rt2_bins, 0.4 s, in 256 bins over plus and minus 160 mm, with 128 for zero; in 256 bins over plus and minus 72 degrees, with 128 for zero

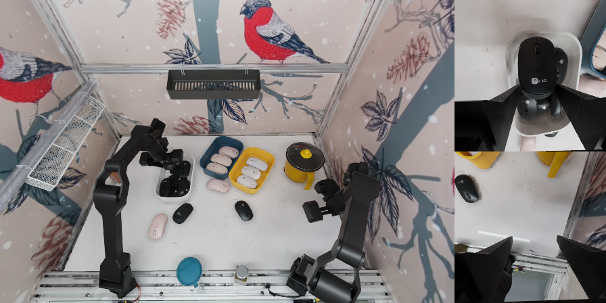R 176 -392 184, 16 3 -99, 20 -98 0, 76. L 451 215 105, 13 -15 -98, -3 -99 15, 54. Camera -135 -55 878, 65 0 -76, -1 -100 0

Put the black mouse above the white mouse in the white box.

0 128 128 128 128 128 128 31 128 127 127 128 128 128 119
